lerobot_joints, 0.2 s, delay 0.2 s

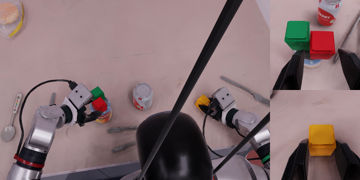R joints 9 -56 -4 -14 43 21 26, 281 -226 28, 75 42 -51, 49 -87 -1, 32. L joints -29 72 -7 -19 -49 48 -48, 292 133 125, 37 -69 -63, -87 -49 2, 47. Camera -105 94 906, 48 -10 -87, -20 -98 0
{"right_j1.pos": 9.1, "right_j2.pos": -55.9, "right_j3.pos": -4.2, "right_j4.pos": -13.8, "right_j5.pos": 43.3, "right_j6.pos": 21.5, "right_j7.pos": 26.3, "right_grip.pos": 38, "left_j1.pos": -28.7, "left_j2.pos": 72.2, "left_j3.pos": -6.7, "left_j4.pos": -19.3, "left_j5.pos": -49.5, "left_j6.pos": 48.4, "left_j7.pos": -47.5, "left_grip.pos": 57}

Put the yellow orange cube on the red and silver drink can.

{"right_j1.pos": 9.9, "right_j2.pos": -57.7, "right_j3.pos": -6.7, "right_j4.pos": -17.0, "right_j5.pos": 46.0, "right_j6.pos": 24.9, "right_j7.pos": 25.4, "right_grip.pos": 21, "left_j1.pos": -21.7, "left_j2.pos": 79.9, "left_j3.pos": 3.9, "left_j4.pos": -18.2, "left_j5.pos": -53.3, "left_j6.pos": 46.4, "left_j7.pos": -54.6, "left_grip.pos": 58}
